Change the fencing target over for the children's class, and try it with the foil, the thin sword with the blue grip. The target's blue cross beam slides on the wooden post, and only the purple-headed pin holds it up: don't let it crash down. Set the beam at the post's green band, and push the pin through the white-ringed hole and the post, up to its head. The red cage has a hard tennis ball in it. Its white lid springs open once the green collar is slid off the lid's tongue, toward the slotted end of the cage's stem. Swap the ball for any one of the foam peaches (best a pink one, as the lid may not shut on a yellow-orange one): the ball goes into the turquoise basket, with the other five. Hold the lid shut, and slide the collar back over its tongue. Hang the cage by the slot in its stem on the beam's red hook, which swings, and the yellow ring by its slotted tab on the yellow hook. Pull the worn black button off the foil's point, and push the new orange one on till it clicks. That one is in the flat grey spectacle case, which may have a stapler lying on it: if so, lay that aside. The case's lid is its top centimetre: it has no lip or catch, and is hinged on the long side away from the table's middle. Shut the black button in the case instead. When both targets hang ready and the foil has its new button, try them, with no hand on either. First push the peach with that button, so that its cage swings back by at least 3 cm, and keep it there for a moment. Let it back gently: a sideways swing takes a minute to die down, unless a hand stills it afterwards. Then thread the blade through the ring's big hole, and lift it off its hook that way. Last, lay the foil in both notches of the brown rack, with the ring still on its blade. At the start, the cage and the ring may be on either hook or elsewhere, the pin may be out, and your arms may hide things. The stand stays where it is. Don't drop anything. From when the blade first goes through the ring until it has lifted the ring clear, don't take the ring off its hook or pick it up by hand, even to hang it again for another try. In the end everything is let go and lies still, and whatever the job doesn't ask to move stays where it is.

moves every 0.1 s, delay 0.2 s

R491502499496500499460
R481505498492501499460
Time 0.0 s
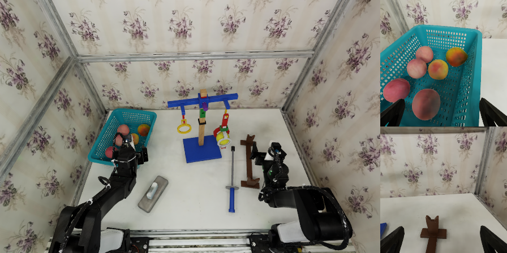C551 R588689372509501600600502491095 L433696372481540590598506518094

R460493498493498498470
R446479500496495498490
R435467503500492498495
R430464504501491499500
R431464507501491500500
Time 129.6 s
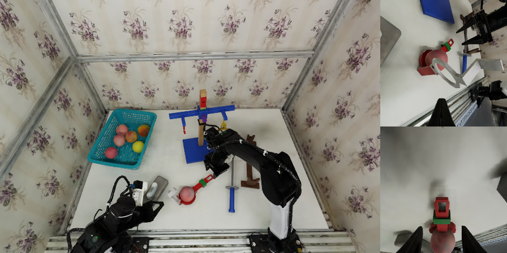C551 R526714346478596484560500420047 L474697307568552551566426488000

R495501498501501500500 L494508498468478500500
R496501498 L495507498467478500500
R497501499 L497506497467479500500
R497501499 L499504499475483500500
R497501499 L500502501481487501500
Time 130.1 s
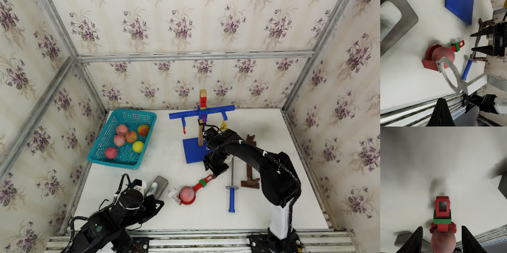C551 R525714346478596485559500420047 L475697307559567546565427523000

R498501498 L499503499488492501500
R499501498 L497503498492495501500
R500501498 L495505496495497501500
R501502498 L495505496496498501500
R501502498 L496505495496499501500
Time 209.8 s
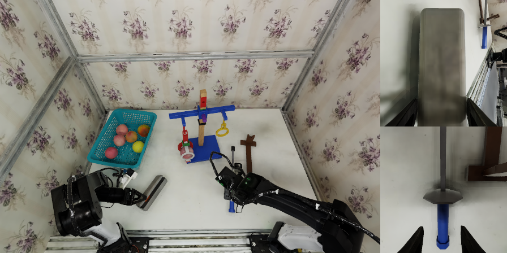C551 R549713323503595531599501487045 L449719320582556511556424468061

hold
hold
L499501502
L499501502
L499501501
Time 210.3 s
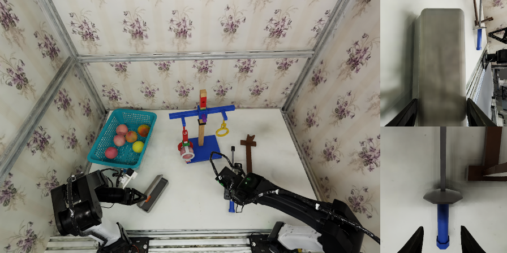C551 R549713323503595531599501487045 L450717320584553511554421470061

L499501501
L499501501
L499501501
L499501501
L499501501
L499501501
L499501501
L499501501
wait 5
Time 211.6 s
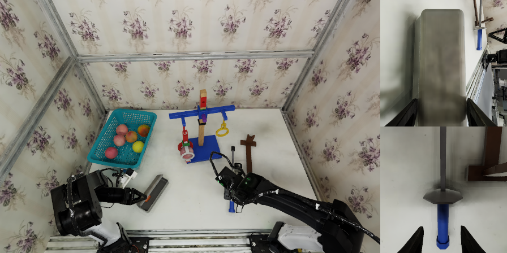C551 R549713323503595531599501487045 L450717320584553511554422469061

L499502501499500501532
L498503501499500502532
L497505501501499508519
L496506500502498513500
L496505498504498520500
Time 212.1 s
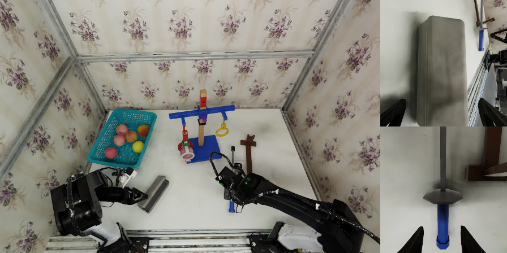C551 R549713323503595531599501487045 L449718322583554513555423467092

L497504495505497524500
L498505493505497526500
L497507493504495527500
L495509494504494527500
L493509495505493527500
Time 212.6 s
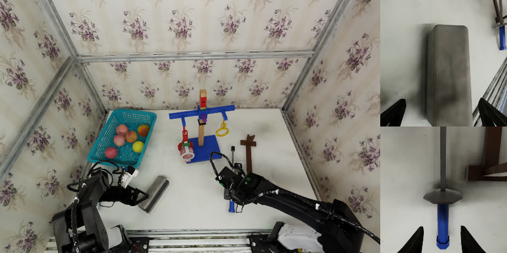C551 R549713323503595531599501487045 L448716323567570524572445458092

L493509495506492526500
L493508496506492525500
L498506495506495518500
L501505495505498513500
L499506497502497508500
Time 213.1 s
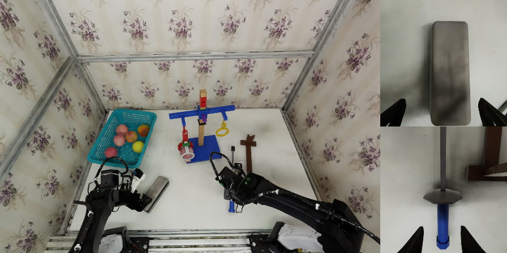C551 R549713323503595531599501487045 L450716321545583534584475451092

L497507498500496505500
L494507500499495504500
L495507500499496503500
L495507500499496503500
L496506500500497503500
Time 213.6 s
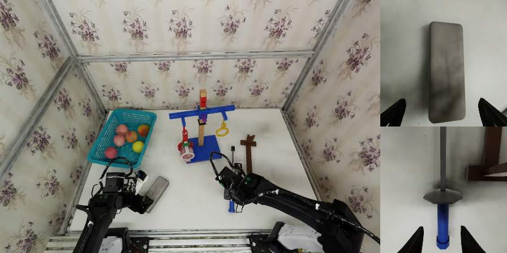C551 R549713323503595531599501487045 L451715320539584536585482450092

L497505500500497502500
L498503500
hold
hold
hold
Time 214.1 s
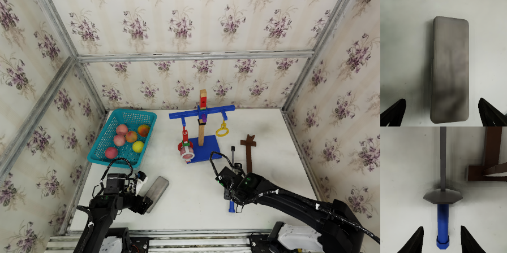C551 R549713323503595531599501487045 L450717319536586537587484453092

hold
hold
L498507504501502500500
L496514508503504500500
L492513506501504500500
L489507503499504499500
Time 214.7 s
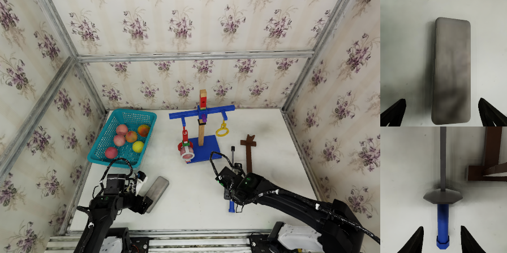C551 R549713323503595531599501487045 L449718320536585538587485453092

L489494504499503498500
L491486505500504498500
L490481507501504499500
L490479509502504499500
L489482509501504498500
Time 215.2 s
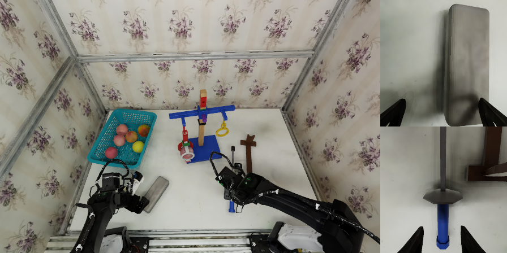C551 R549713323503595531599501487045 L444721321535587535587484453092

L489483508501504498500
L488484509501503498500
L488485509502503498500
L487487511501502498500
L485488511
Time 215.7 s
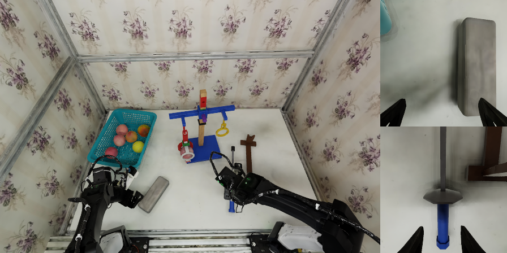C551 R549713323503595531599501487045 L438716325534587537587486453092

L491490508501502497500
L497491505501502497500
L503493501501502497500
L503493501501502497500
L503493501501502497500
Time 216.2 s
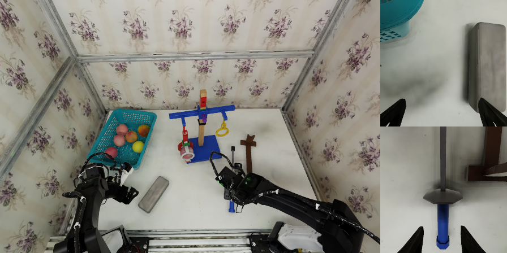C551 R549713323503595531599501487045 L433714328533587537588486454092

L503493501501502497500
L502494502501501497500
L501496501
hold
hold
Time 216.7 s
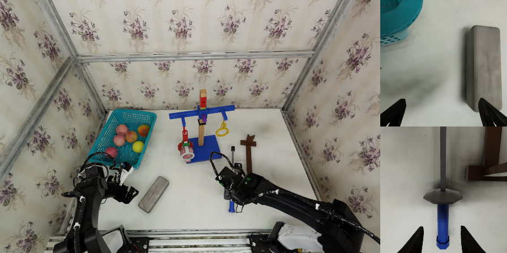C551 R549713323503595531599501487045 L434713329535586537587485452092

hold
hold
hold
L503493495497499500500
L507486489495499498500
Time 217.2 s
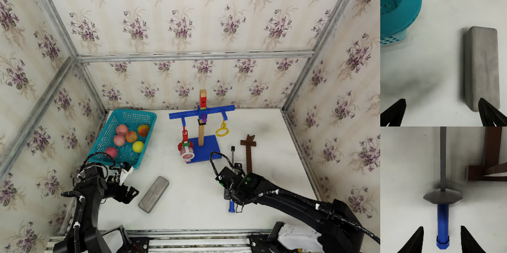C551 R549713323503595531599501487045 L434713328537585537586484452092

L509478488495499499500
L510473488497499500500
L510473493500499501500
L508475498502500502500
L504486498
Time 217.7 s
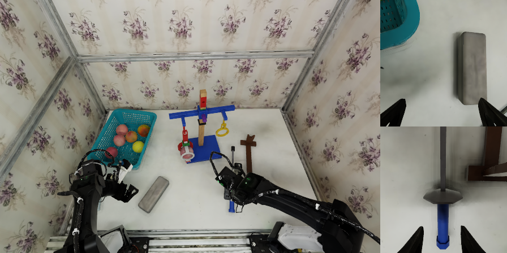C551 R549713323503595531599501487045 L435705327537585537586483452092

L502494498
L501500496
L500501497
L500501498
hold
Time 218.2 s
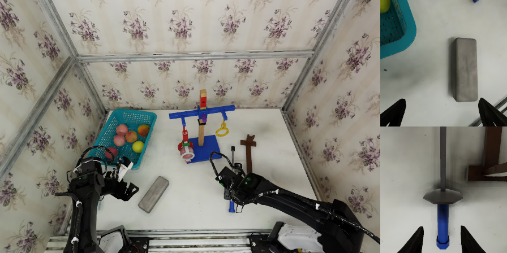C551 R549713323503595531599501487045 L437700327538585537586483452092

hold
L499501499
L499502499
L499502499
hold
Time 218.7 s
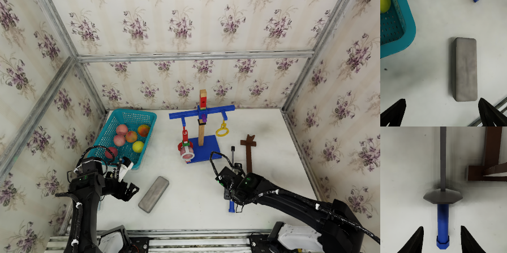C551 R549713323503595531599501487045 L437700327536585538586484452092

hold
hold
L502509497501495504488
L504516494503489509488
L516525485505488511493
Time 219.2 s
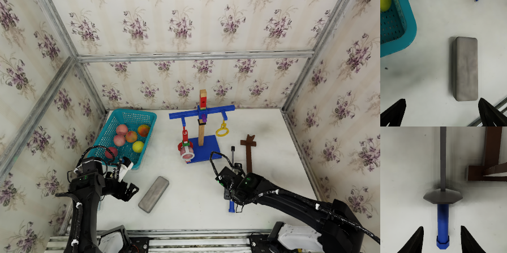C551 R549713323503595531599501487045 L437700327535586538587485453090

L522527481507488512500
L528525480505495507500
L529521481503501503500
L515512492
L504507500501495500500
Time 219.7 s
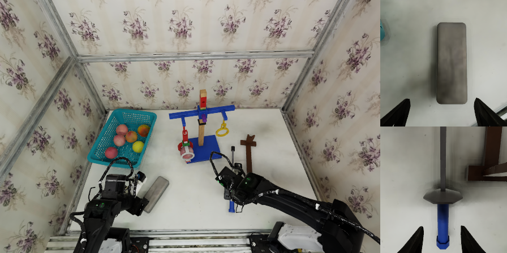C551 R549713323503595531599501487045 L449709316526586543586499449081

L496501507502493500500
L496500507502495500500
L497500506502497500500
L498501506
L498501505
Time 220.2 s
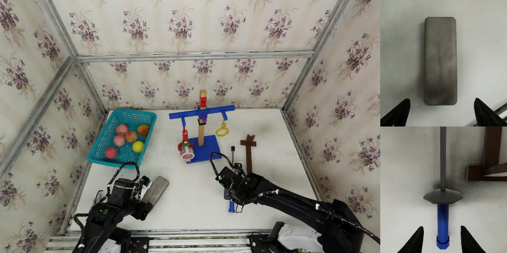C551 R549713323503595531599501487045 L452712314526587542586498450081

L499501503
L499500502
hold
hold
hold
